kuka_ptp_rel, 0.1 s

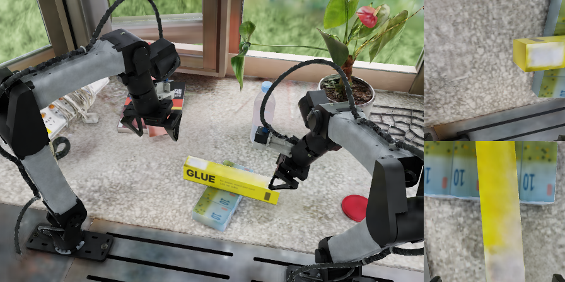R joints 20 70 53 -59 -25 -57, 201 -161 134, 8 48 -87, 98 -17 -1, 82. L joints -35 85 85 -83 6 -27, 213 137 202, 5 -16 -99, -17 -97 15, 93. Camera -448 -105 833, 72 12 -68, 18 -98 2

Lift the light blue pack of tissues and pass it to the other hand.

R: PTP_REL {A1 -0.03, A2 -0.06, A3 -0.07, A4 0.06, A5 -0.11, A6 -0.11}
R: GRIP(82.9)
